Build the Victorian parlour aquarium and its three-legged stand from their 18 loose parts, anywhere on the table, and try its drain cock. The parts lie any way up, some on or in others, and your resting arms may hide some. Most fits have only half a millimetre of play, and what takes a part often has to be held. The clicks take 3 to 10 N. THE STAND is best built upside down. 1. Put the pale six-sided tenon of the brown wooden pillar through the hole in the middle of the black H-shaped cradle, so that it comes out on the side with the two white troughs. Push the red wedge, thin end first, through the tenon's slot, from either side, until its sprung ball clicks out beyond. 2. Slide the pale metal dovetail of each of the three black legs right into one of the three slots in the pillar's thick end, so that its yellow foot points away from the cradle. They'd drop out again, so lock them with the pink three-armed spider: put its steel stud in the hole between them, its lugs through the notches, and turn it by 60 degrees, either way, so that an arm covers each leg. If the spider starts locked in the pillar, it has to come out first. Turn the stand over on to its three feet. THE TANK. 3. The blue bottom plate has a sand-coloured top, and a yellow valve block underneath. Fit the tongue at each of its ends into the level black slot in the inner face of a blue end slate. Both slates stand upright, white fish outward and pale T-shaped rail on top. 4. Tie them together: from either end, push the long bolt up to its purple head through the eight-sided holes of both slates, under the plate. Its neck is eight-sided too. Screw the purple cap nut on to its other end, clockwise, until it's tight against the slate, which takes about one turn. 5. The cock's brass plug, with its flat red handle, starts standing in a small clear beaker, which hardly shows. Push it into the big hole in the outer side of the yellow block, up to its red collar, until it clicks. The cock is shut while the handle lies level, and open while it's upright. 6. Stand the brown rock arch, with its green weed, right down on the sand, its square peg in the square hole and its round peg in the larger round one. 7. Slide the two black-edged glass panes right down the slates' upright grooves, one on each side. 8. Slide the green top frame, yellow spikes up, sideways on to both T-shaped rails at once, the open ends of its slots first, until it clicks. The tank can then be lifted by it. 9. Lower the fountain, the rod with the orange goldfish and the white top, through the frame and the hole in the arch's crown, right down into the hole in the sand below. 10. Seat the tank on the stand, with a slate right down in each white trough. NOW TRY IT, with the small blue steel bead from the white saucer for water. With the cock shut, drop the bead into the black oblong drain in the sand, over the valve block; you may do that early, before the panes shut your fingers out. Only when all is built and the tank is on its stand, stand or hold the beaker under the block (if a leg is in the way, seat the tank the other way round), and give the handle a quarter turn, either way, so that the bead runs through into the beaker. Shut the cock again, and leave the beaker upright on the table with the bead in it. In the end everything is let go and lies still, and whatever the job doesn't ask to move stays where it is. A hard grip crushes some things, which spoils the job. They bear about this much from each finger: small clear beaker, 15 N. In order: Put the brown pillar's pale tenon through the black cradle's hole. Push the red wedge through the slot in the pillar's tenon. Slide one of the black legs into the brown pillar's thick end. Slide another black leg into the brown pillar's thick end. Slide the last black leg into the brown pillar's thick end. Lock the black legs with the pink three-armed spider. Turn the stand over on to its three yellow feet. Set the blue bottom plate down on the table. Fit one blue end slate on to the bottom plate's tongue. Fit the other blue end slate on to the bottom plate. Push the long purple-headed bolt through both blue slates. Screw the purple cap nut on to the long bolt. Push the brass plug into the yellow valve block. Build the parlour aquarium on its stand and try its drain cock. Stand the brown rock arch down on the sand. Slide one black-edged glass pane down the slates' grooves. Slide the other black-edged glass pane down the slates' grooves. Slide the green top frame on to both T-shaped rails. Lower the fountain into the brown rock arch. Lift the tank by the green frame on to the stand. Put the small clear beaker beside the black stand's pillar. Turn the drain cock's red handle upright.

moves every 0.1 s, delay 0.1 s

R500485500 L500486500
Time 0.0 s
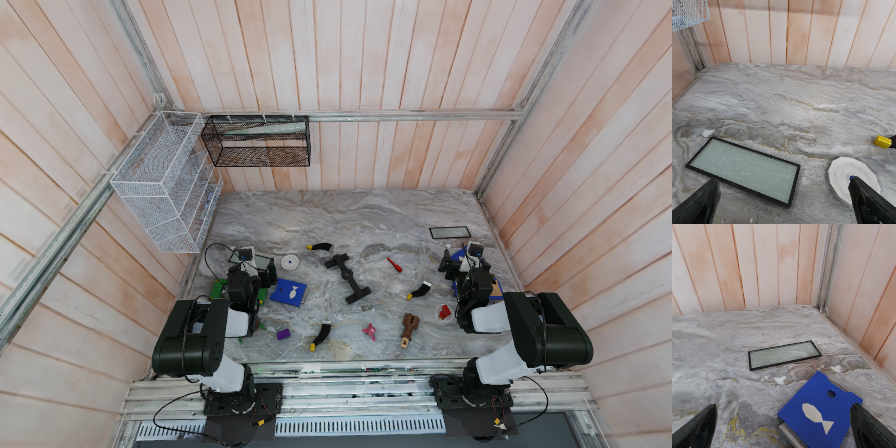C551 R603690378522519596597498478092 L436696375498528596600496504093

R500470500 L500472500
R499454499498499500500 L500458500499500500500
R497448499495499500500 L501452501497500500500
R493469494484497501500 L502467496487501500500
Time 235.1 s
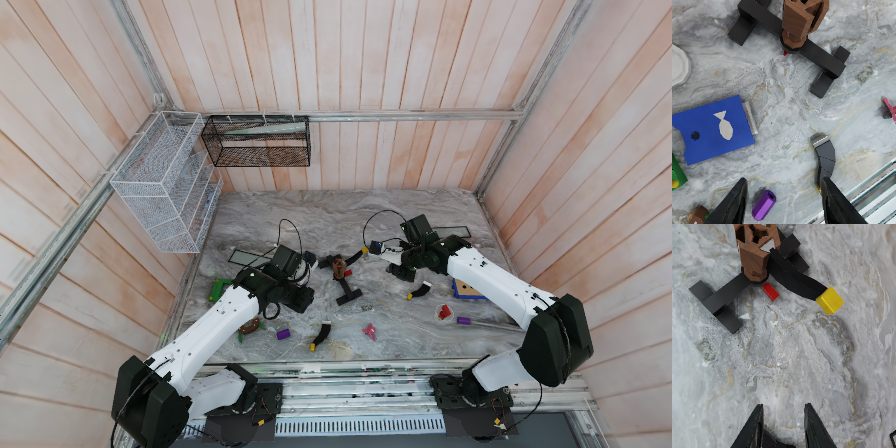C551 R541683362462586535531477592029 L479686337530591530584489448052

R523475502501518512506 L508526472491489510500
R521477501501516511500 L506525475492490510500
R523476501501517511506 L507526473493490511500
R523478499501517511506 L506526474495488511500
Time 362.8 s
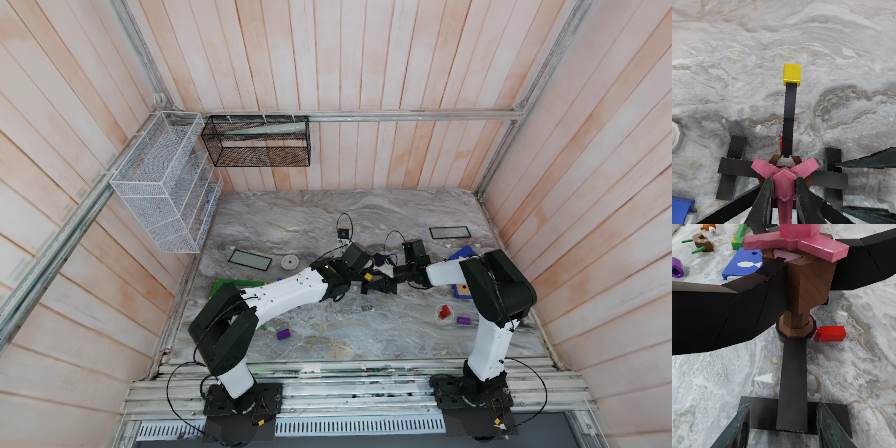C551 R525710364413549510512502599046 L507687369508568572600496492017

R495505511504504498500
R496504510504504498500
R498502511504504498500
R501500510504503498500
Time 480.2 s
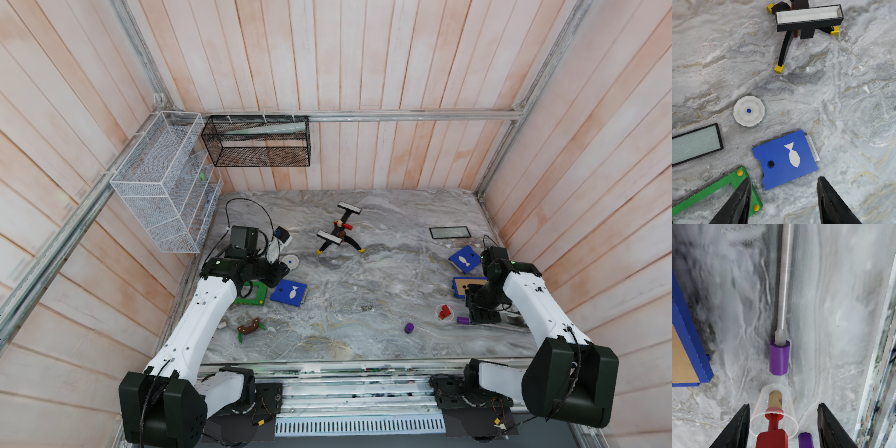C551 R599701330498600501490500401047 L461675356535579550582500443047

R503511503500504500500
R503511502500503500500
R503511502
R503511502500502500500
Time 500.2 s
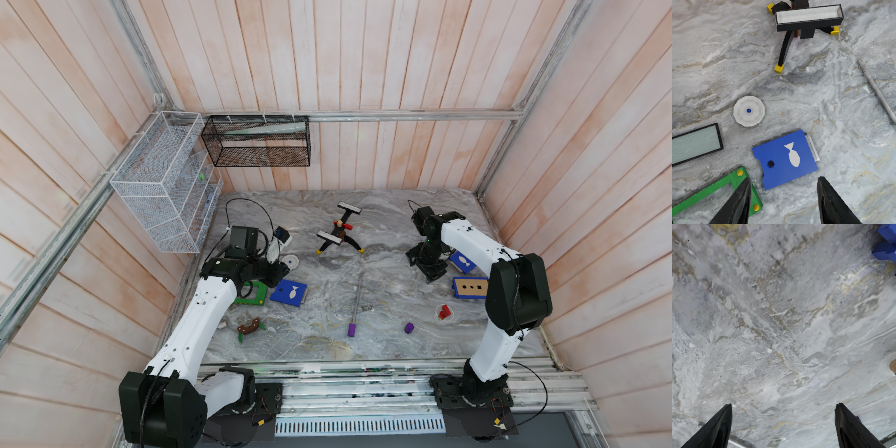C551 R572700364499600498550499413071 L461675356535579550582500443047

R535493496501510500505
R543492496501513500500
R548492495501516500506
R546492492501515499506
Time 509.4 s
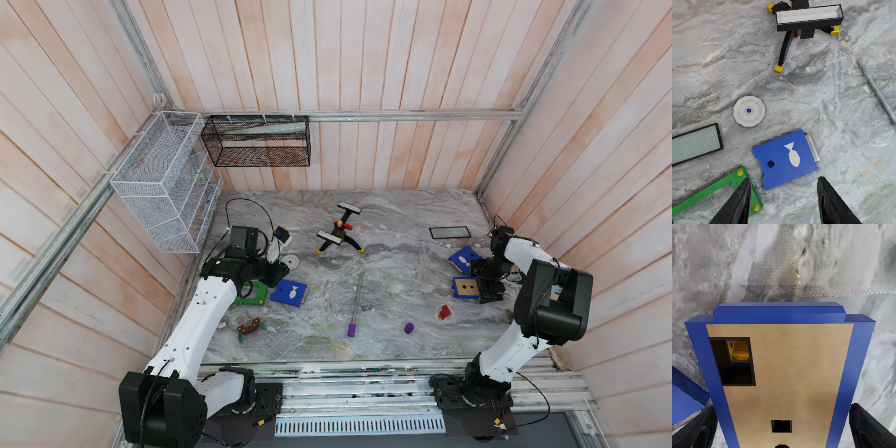C551 R616711356500600500497500400091 L461675356535579550582500443047

R498503501499500500469
R499502501499500500483
R499502500499500500487
R499502500499500500487
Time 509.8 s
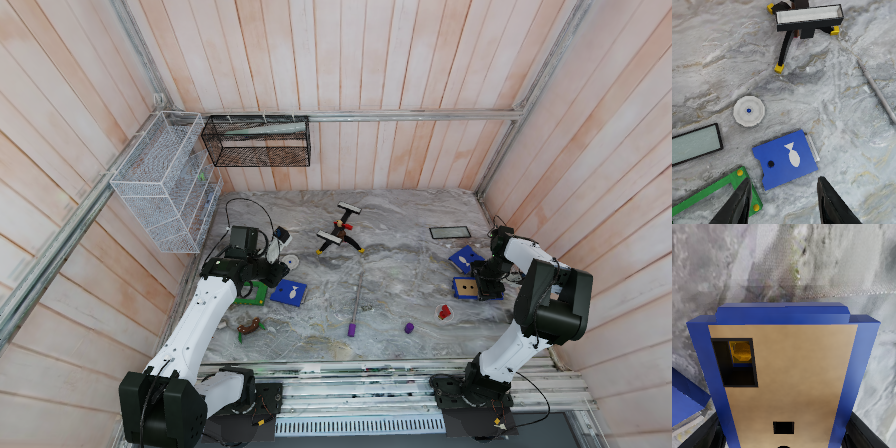C551 R616711356500600499497499400074 L461675356535579550582500443047

R499502500499500500487
R499502500
R499502500
R499502500
R500502500
R500502500
R499502500
R500502500
R500502500
R500502500
R500502500
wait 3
R499502500
R499488500
R499474499
R499460500
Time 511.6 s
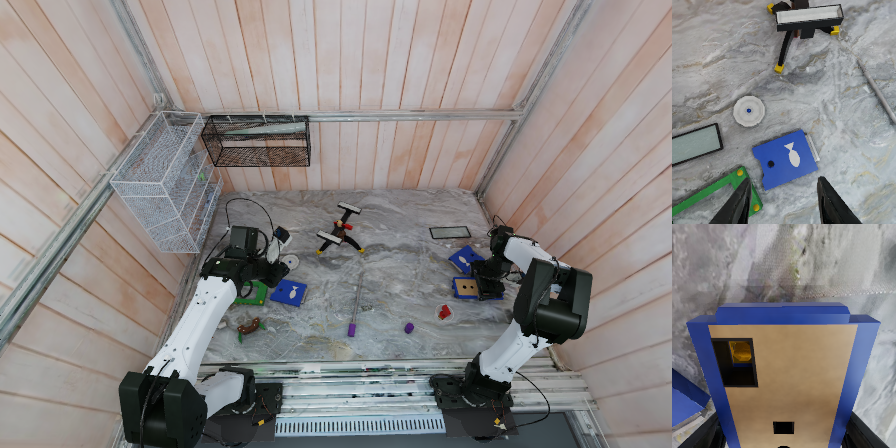C551 R616711355500600497497497400074 L461675356535579550582500443047

R500448500
R499441499502499499490
R497437496502497499490
R491444497502491500490
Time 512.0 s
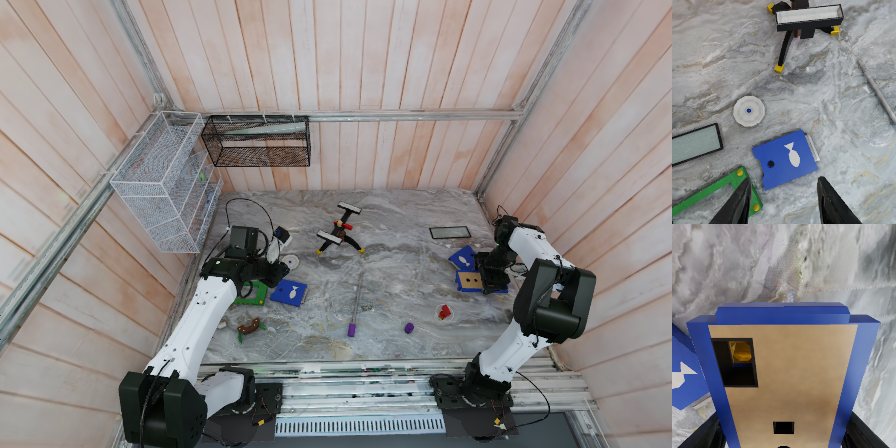C551 R617699358500600497497497400074 L461675356535579550582500443047

R487453498502486500490
R483467499502481500490
R482475500502478500490
R483480503503477500490
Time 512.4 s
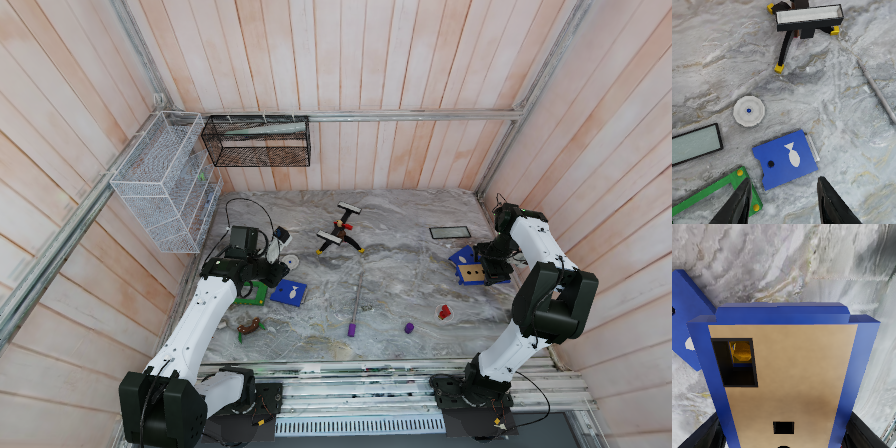C551 R612692359500600496512496401074 L461675356535579550582500443047

R485482506504477500490
R485483508504477500490
R485485508504477500490
R484487509503476500490
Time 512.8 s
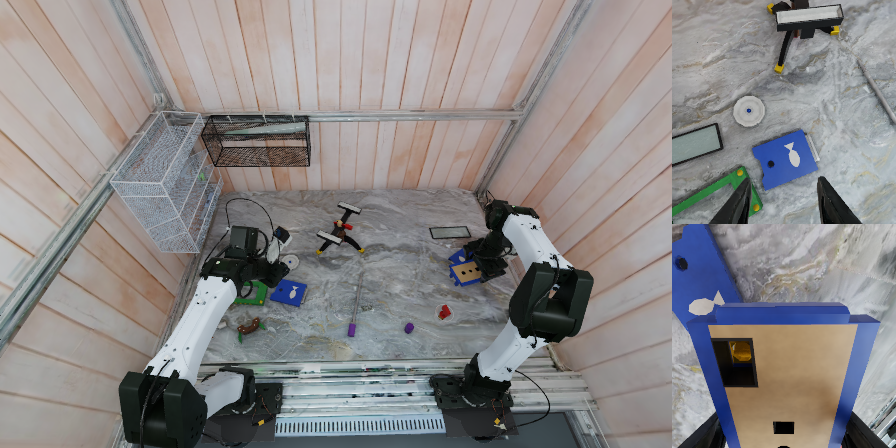C551 R608690361500600496530496405074 L461675356535579550582500443047

R484489508503476500490
R484489508503476500490
R484489508503477500490
R484488509503477500490
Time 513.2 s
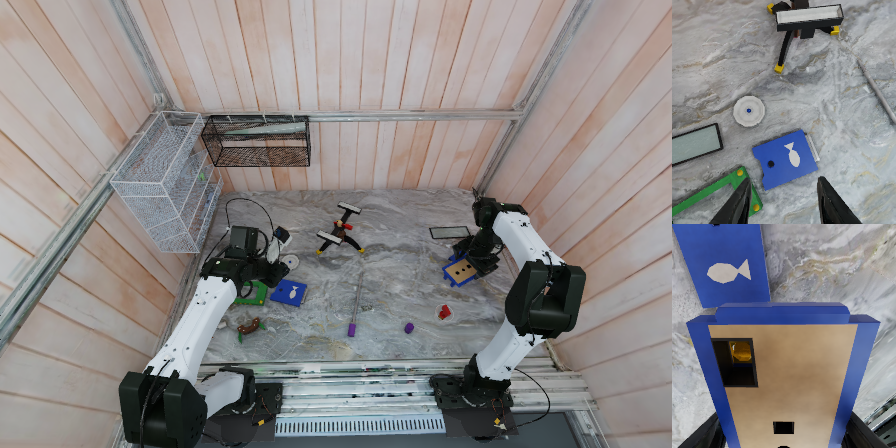C551 R602691363501600496553496415074 L461675356535579550582500443047

R484488509503477501490
R484488508503476501490
R484488507503476501490
R482488507503476501490
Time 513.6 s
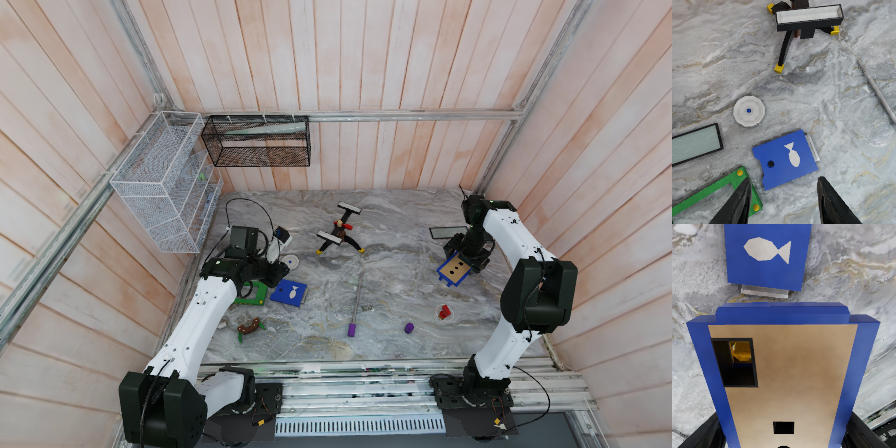C551 R596691366501600496570496428074 L461675356535579550582500443047

R481489507503476501490
R481489506503477501490
R482489506503477501490
R482488506503477501490
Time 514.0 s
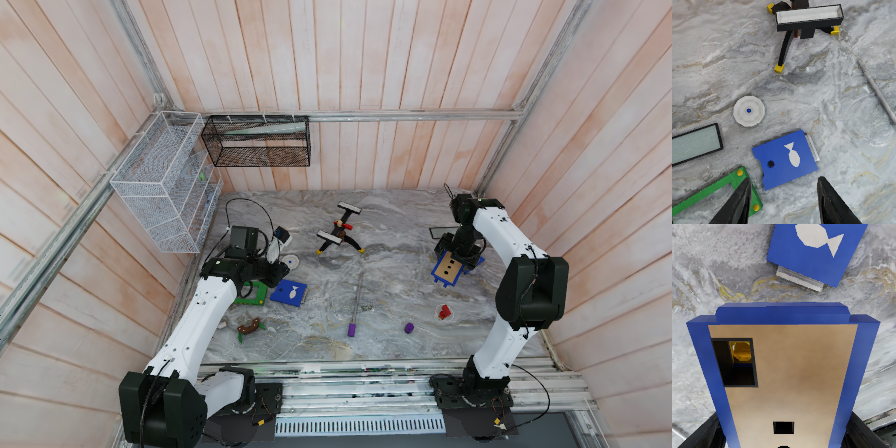C551 R590692368502600496584496445074 L461675356535579550582500443047

R482488506504476501490
R481488505504476501490
R481488505503476501490
R481489506503476502490
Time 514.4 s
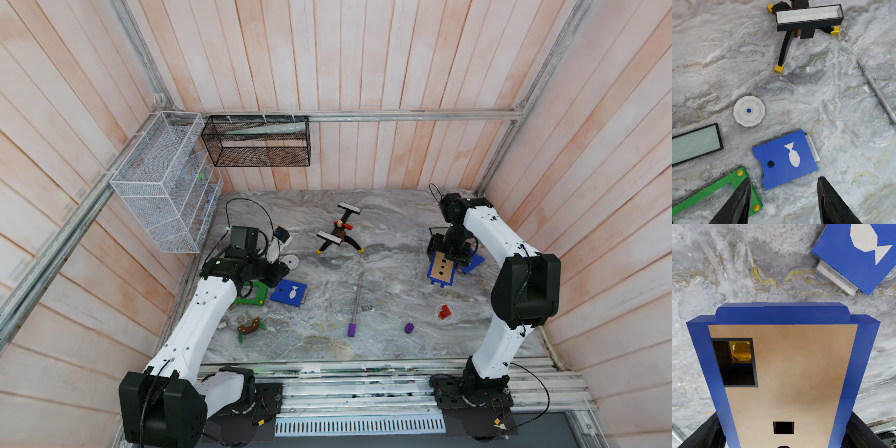C551 R584692369503600496594496465074 L461675356535579550582500443047

R481489506503477502490
R481489504503477502490
R479488504504477502490
R479488504504476502490
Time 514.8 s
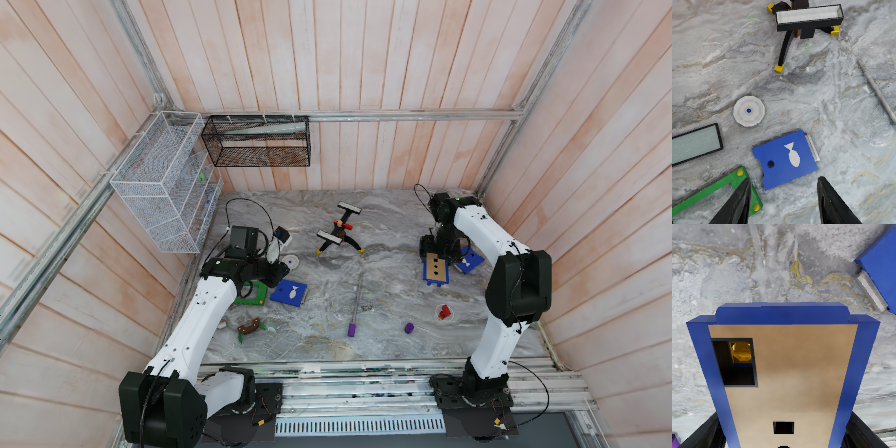C551 R578693370503600496599497486074 L461675356535579550582500443047

R479488504503476502490
R479488505503476502490
R479489504503477502490
R479489502503477503490
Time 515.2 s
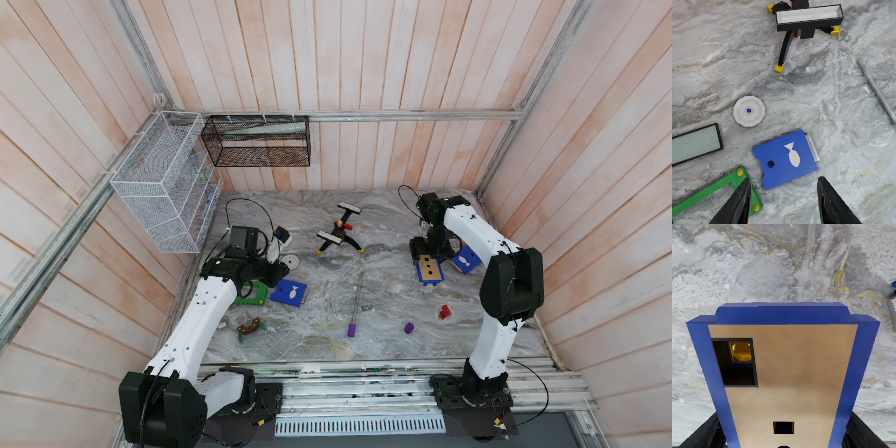C551 R572693370503600497600497505074 L461675356535579550582500443047

R479488501503476503490
R479488502503476503490
R478488502503476503490
R477489501503476503490
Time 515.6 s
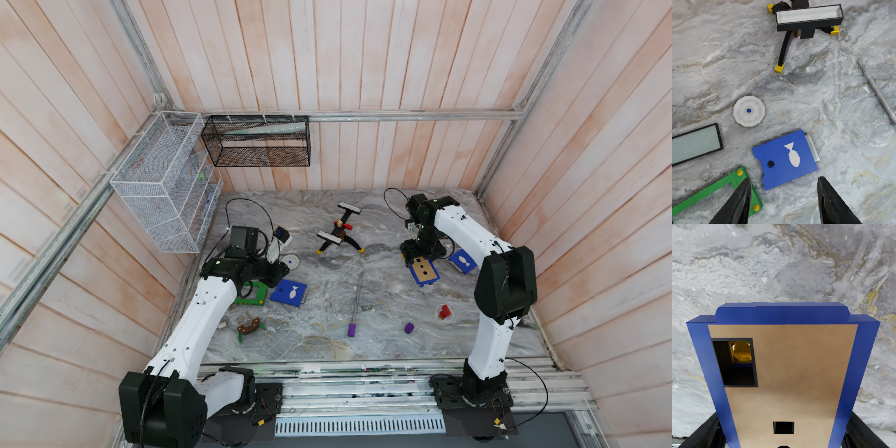C551 R566694370504600497596497527074 L461675356535579550582500443047

R478489500503477503490
R478489500503477503490
R478488500503477503490
R477488501503476503490
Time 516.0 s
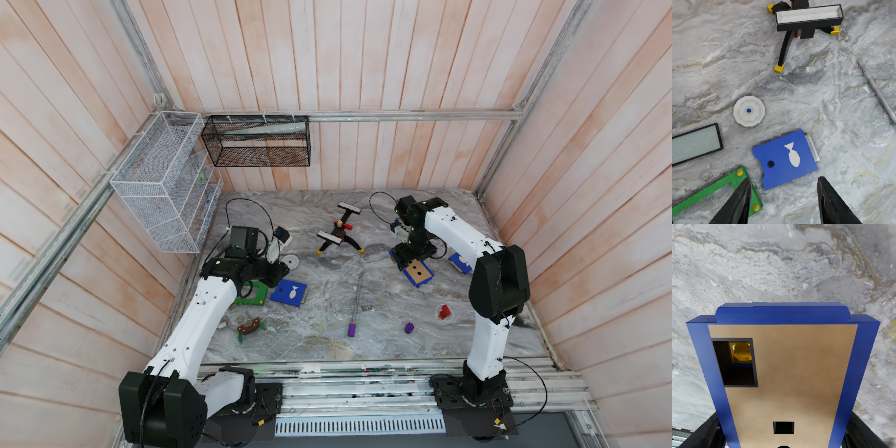C551 R559694369504600497587498550074 L461675356535579550582500443047

R477488500503476503490
R477489499502476503490
R478489498502476503490
R478489497502477503490
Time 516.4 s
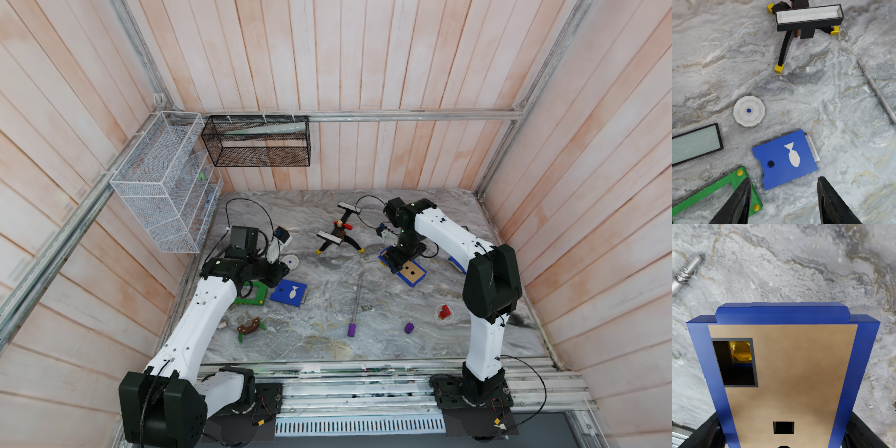C551 R552695369504600498574498568074 L461675356535579550582500443047

R478489496502477503490
R477488495502477504490
R477489495502476504490
R477489495502476504490
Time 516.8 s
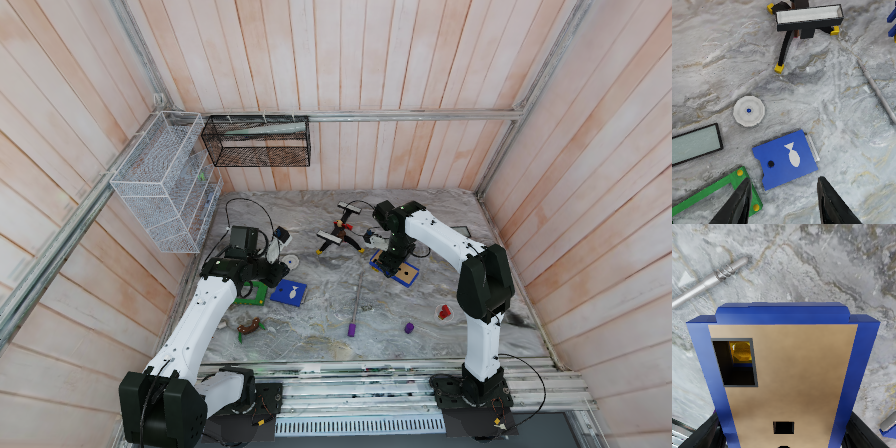C551 R545696367504600498557499582074 L461675356535579550582500443047

R477489496502476504490
R476489496502476504490
R476489495502476504490
R476489494501477504490
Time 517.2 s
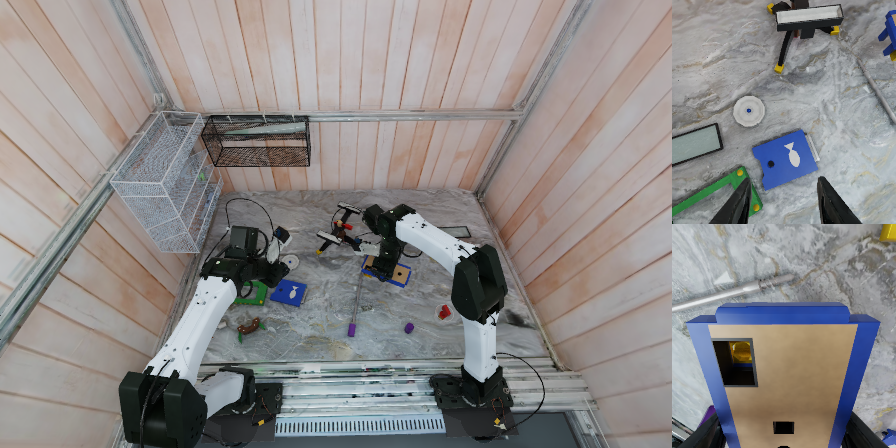C551 R538697364505600499538499593074 L461675356535579550582500443047

R477489493501477504490
R477489493501477504490
R478489491501476504490
R478489491501476504490
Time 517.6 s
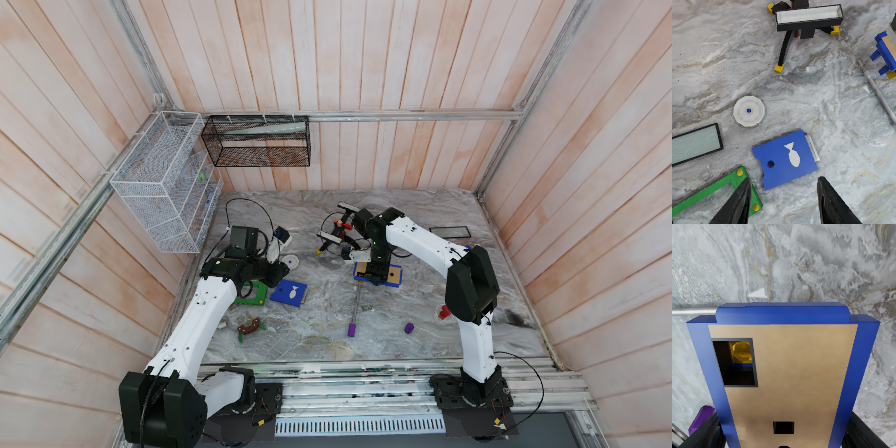C551 R533697362505600499520500598074 L461675356535579550582500443047

R478489490501476504490
R477490491501476504490
R477491490501476504490
R480496492501479504490
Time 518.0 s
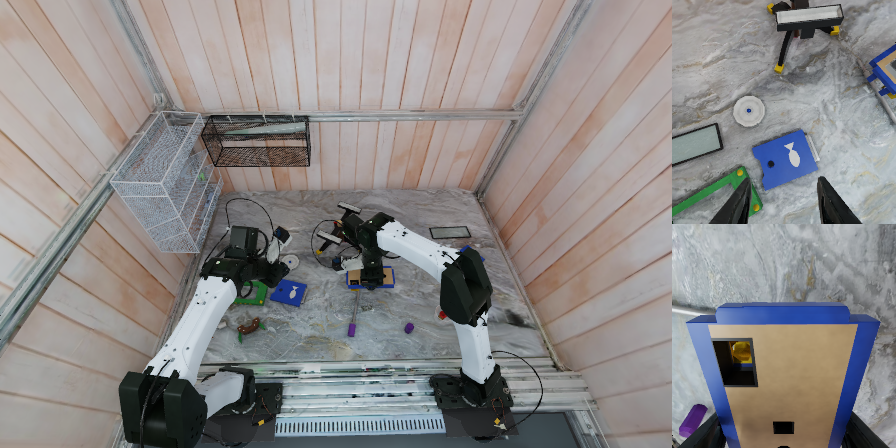C551 R525698358505600500495500600074 L461675356535579550582500443047

R483498493501482504490
R487500496501486504490
R492502497500490503490
R496503497500494503490
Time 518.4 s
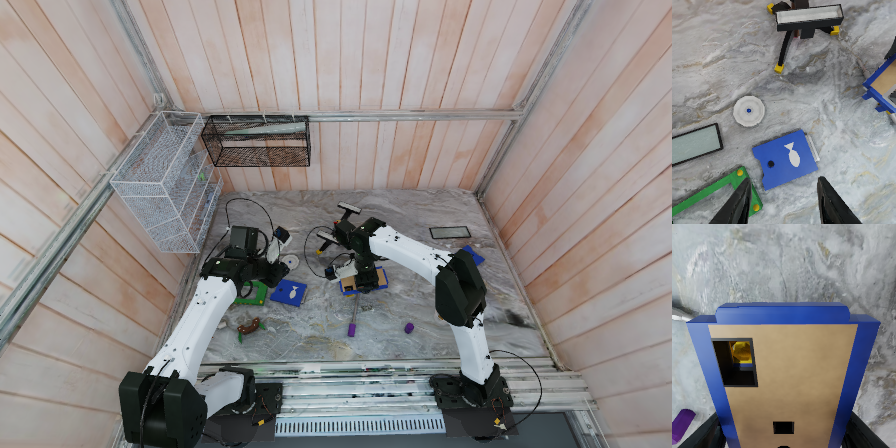C551 R521701357503600501481499598074 L461675356535579550582500443047

R499503498500496503490
R499502498500497503490
R498500499500497503490
R498499499500497503490
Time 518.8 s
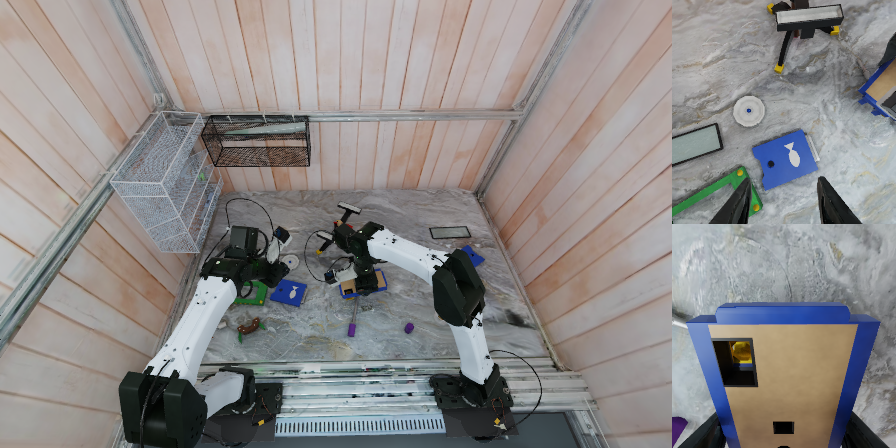C551 R521704357504600501479500598074 L461675356535579550582500443047

R498498498500498503490
R499496498499498503490
R499494498499498503490
R499493498499498503490
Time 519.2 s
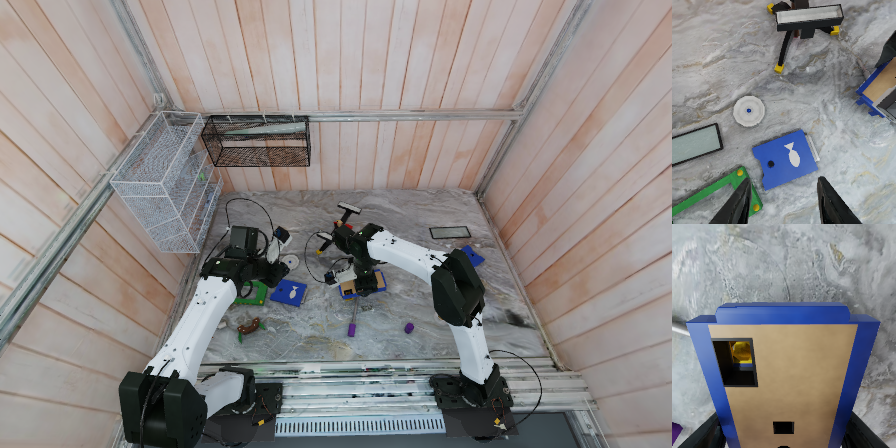C551 R521705357503600501479499598074 L461675356535579550582500443047

R499492498499498503490
R499492497499498503490
R499492497499498503490
R499492497499498503490
R499492497499498503490
R499492497499498502490
R499493497
R499493497
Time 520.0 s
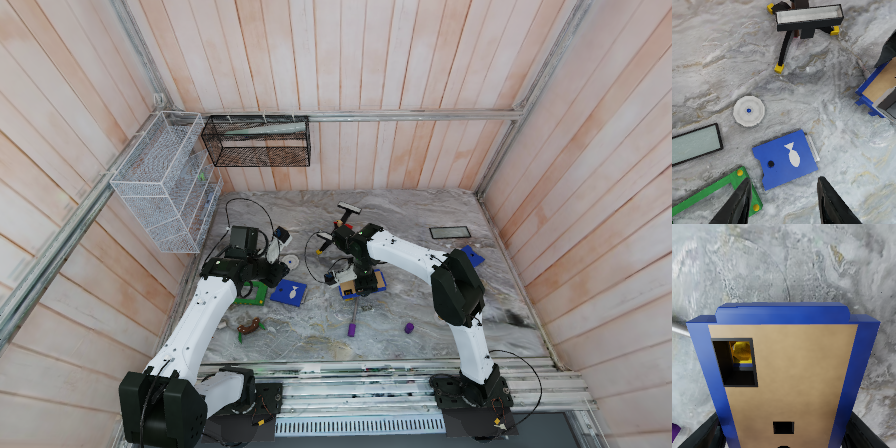C551 R521705357503600502478499598074 L461675356535579550582500443047

R499493497
R499493497
R499493497
R500493498
R500493498
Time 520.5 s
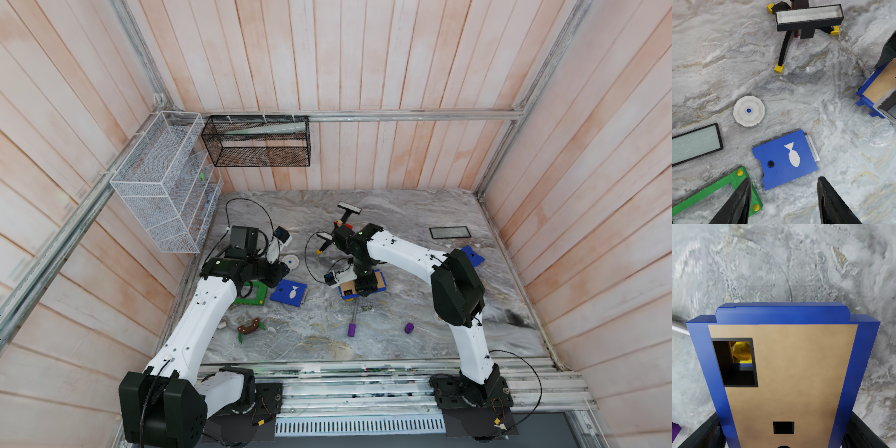C551 R521705356503600500477500597074 L461675356535579550582500443047

R499493500
R499493500
R499493501
R499493501
R499493501
R499493501
R499493501
R499493501
R499493501
R499493501
R499493502
R499494502
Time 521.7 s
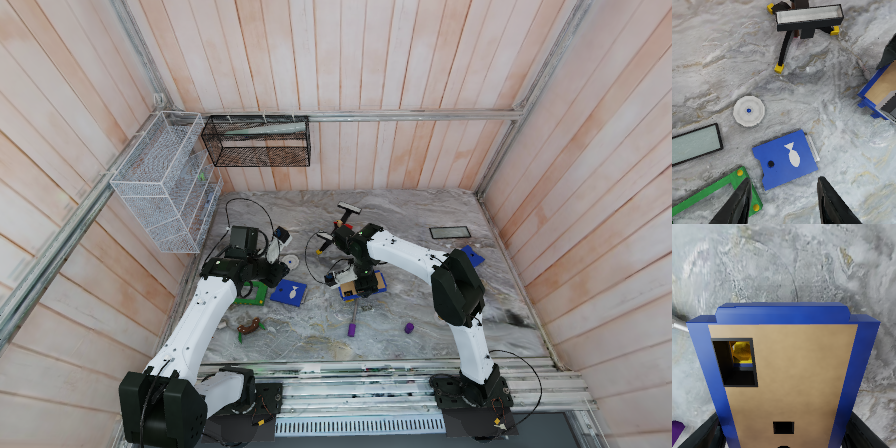C551 R521705356503600500477501597074 L461675356535579550582500443047

R499495502
R499496502
R499497501
R499497501
R499501501
R499505502
R499509502
R499513501
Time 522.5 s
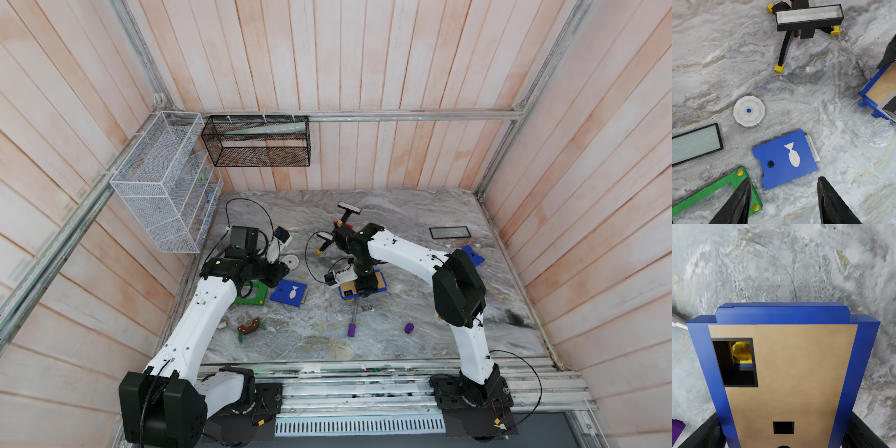C551 R521705356502600500477500597074 L461675356535579550582500443047

R499515500
R499515501
R499513501
R499514501
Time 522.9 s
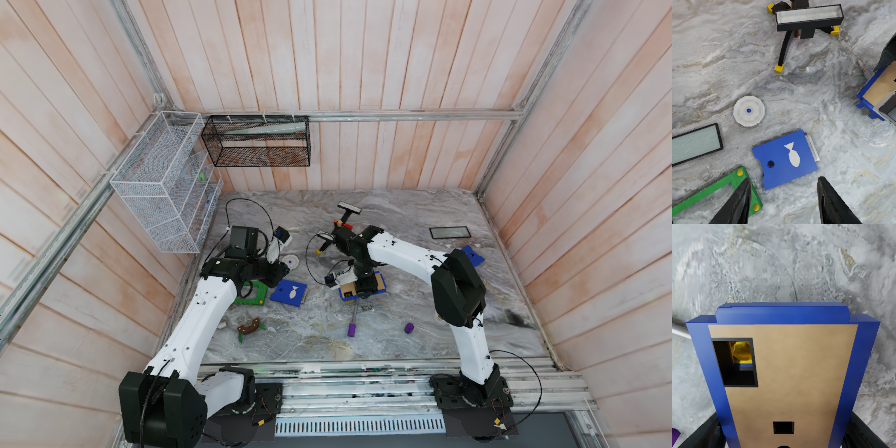C551 R521707356501600501477500597074 L461675356535579550582500443047

R499515501
R500515501
R500514501
R500513500
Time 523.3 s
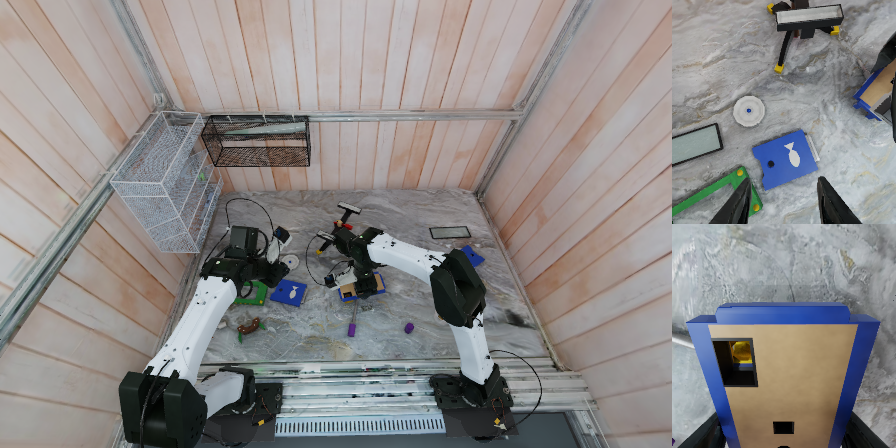C551 R520709356501600501477499597074 L461675356535579550582500443047

R500511500
R501511500
R501511499
R501511499
R501511499
R501510499
R501510499
R501510499
R501510499
R501510499
R501510499
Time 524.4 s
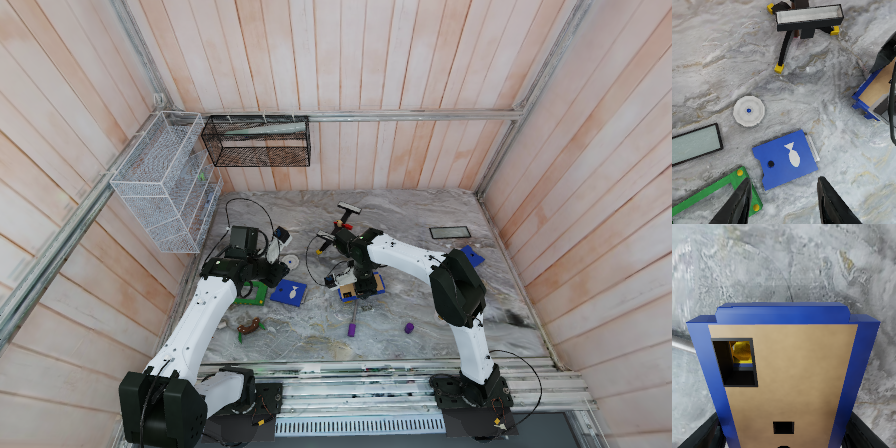C551 R520709356500600502477498597074 L461675356535579550582500443047

R501509499
R501508500
R501507500
R501507500
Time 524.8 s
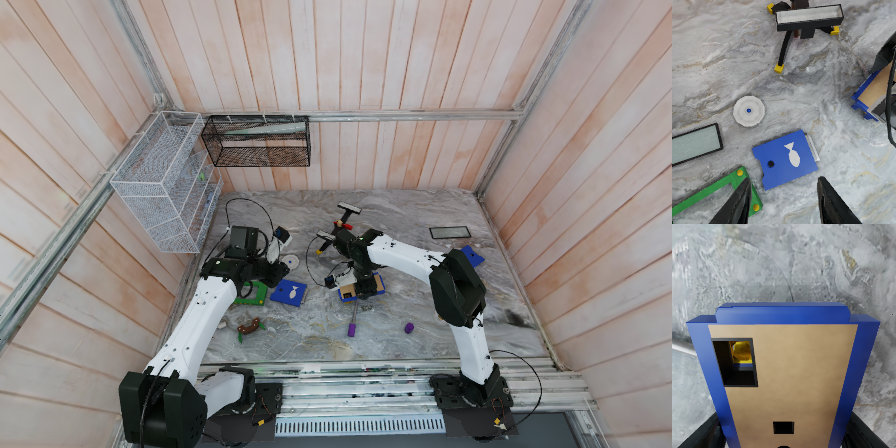C551 R520710356500600502477498597074 L461675356535579550582500443047

R501507499
R501507499
R501507499
R501507499
R501507499
R501507499
R501506499
R501504499
hold
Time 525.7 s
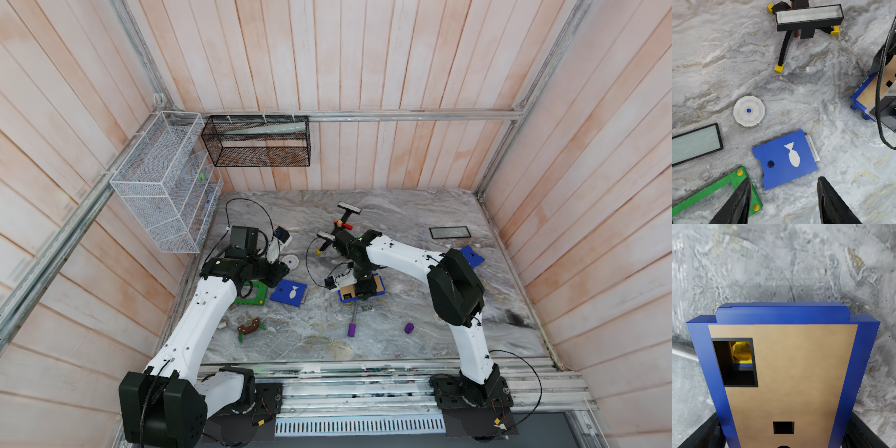C551 R520711356501600501477500597074 L461675356535579550582500443047

hold
hold
R501500500500500500519
R500500500500500500519
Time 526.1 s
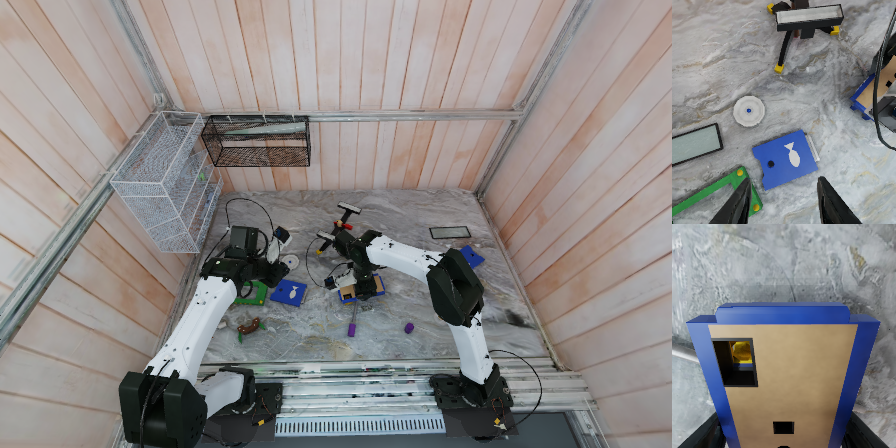C551 R520711356501600501477500597077 L461675356535579550582500443047

R500500500500500500514
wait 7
R500494500
R500488500
R501479500
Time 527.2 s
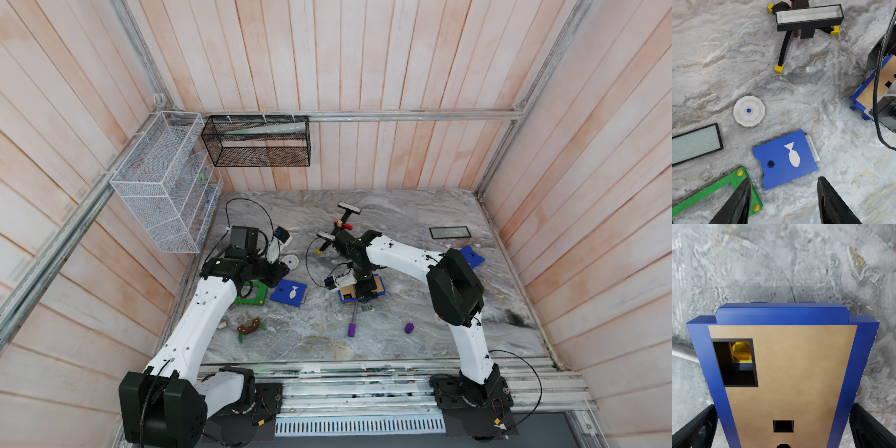C551 R521711356502600500477500597091 L461675356535579550582500443047

R500470500
R504465502502504501500
R510462503503508500500
R518469504505516500500
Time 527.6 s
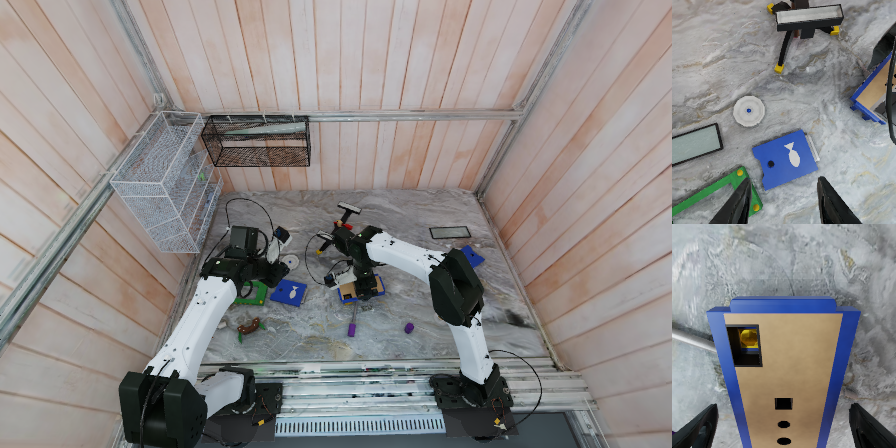C551 R521707356503600499478501598091 L461675356535579550582500443047

R524473508508522500500
R530479512510527500500
R533486513510529500500
R530489515511529500500
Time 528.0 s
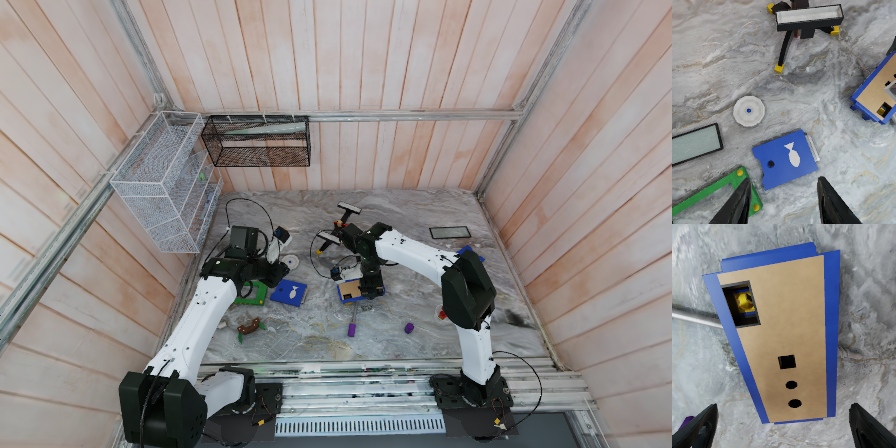C551 R528703356504600502499498600091 L461675356535579550582500443047

R528490517512529500500
R527488518513529501500
R527488518514529501500
R527487517514529501500
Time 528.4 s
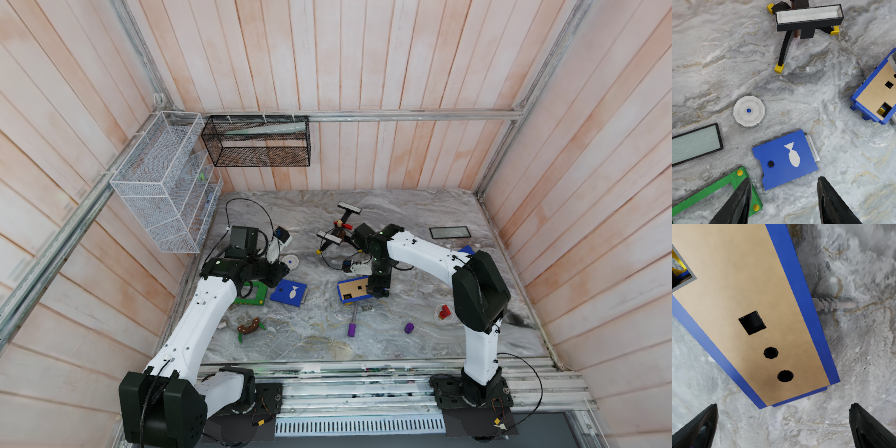C551 R536704358507600506522493597091 L461675356535579550582500443047

R526487517514528501500
R525488517513527501500
R524488517513526501500
R524488517513525501500
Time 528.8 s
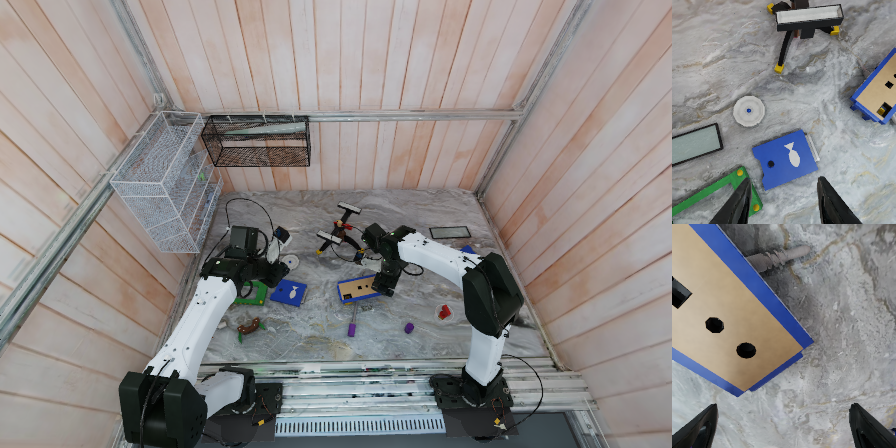C551 R545704360511599511548485587091 L461675356535579550582500443047

R524488516514524501500
R525487516514524502500
R525487517514525502500
R526487518515526502500
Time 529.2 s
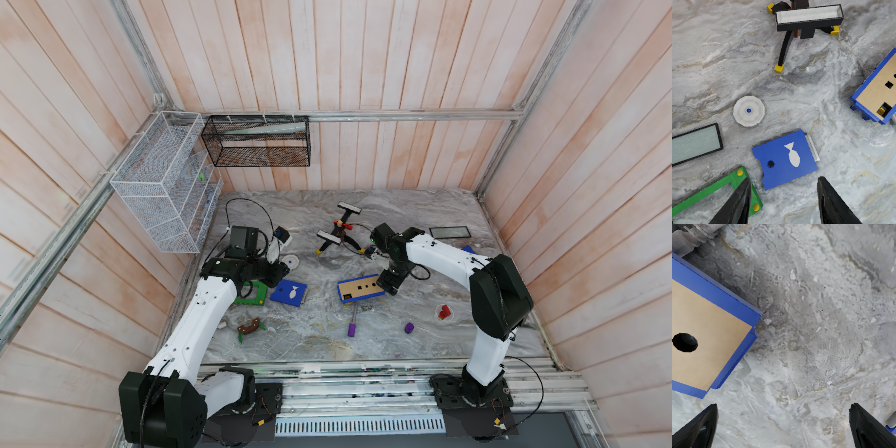C551 R551704362514598515565480573091 L461675356535579550582500443047

R527488518515527501500
R529488517515528501500
R529488518516529501500
R530487518517529501500
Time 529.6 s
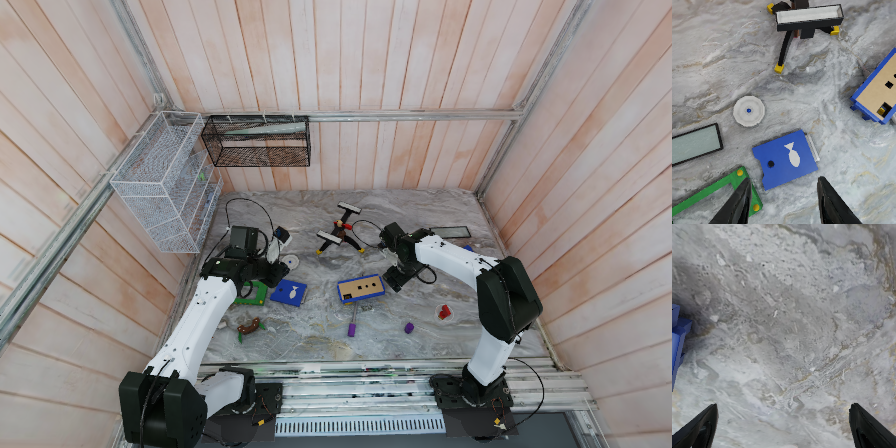C551 R559705364518597519581475553091 L461675356535579550582500443047

R531487518517529501500
R531487519518529501500
R531486519518530501500
R531487519519530501500
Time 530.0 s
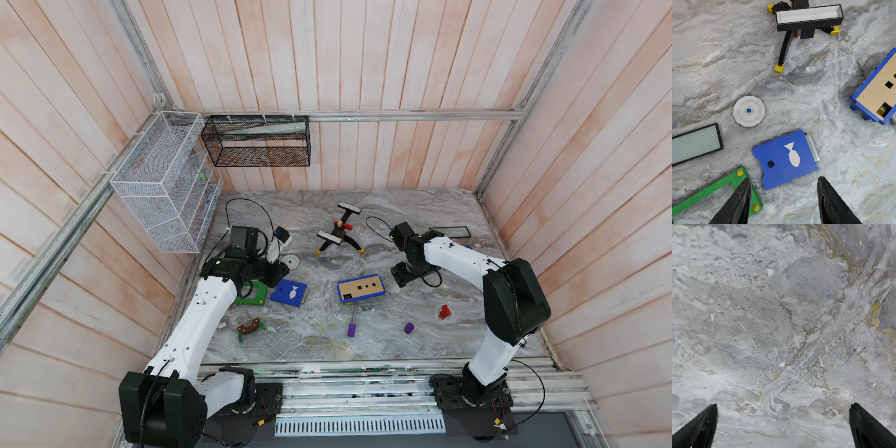C551 R566705366522595522591472531091 L461675356535579550582500443047

R531486519519530501500
R532486519519529501500
R532485519520529501500
R533485519520529501500
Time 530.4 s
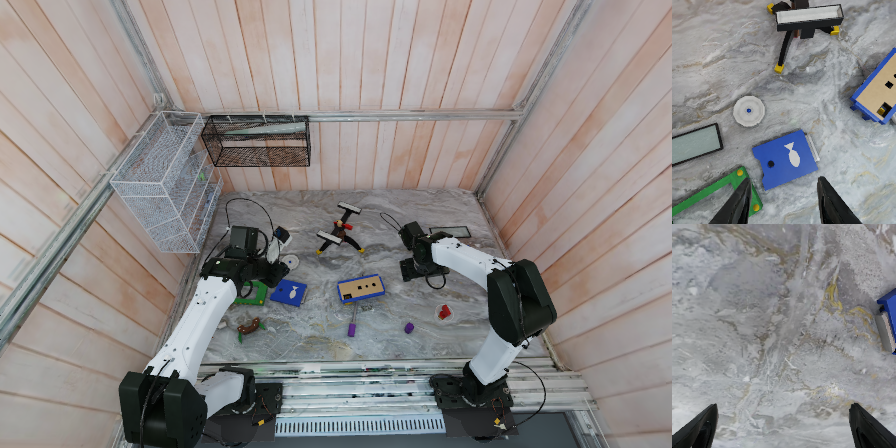C551 R575706368527593524596471503091 L461675356535579550582500443047

R533485519520529501500
R533485519521529500500
R533485518521529500500
R533485518521529500500
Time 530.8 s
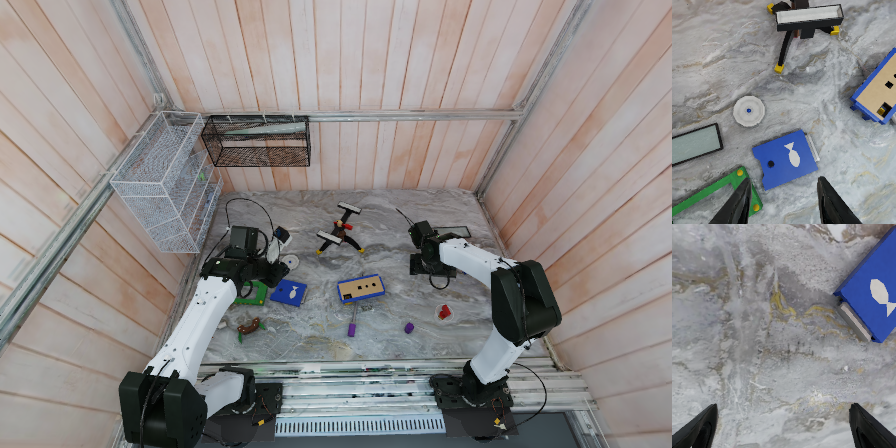C551 R584707370534590527592474472091 L461675356535579550582500443047

R534483519521529500500
R534483519522529499500
R534485517522529499500
R535486516521529498500
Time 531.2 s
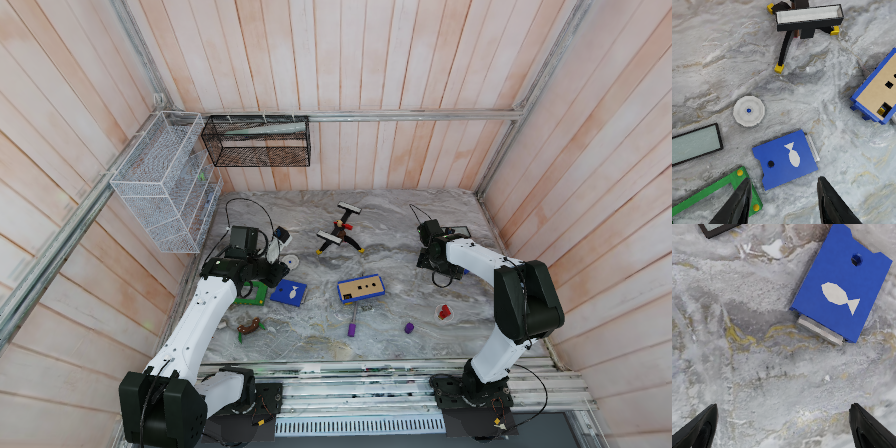C551 R592706373539587529582481447091 L461675356535579550582500443047

R536486516521529498500
R535488517521527498500
R533491516519524498500
R529494514516521497500
